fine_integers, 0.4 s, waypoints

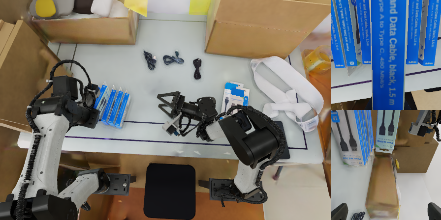R 317 50 127, 27 96 -1, 2 1 100, 93. L 234 305 139, 19 -1 -98, -22 -98 -3, 22. Camera 45 20 817, 33 1 -94, 5 -100 0
31651,5040,12727,3022,20945,20695,9304,23376,30491,13861,-30957,3438,-2958,2160

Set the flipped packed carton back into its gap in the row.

31651,5040,12691,3034,20959,20690,9400,23991,31154,13610,-30663,3303,-3180,1970
